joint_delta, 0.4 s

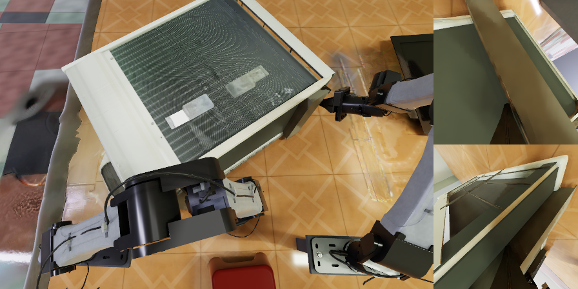R joints -20 148 83 -9 -55 52, 471 -333 233, 43 72 -55, -70 -12 -71, 0. L joints -73 145 79 -69 -34 59, 158 104 254, 37 72 -59, -64 66 40, 0. Camera 54 0 887, 36 2 -93, 3 -100 -1

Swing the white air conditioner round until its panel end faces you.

R501508515479474489500 L501500501499501503500
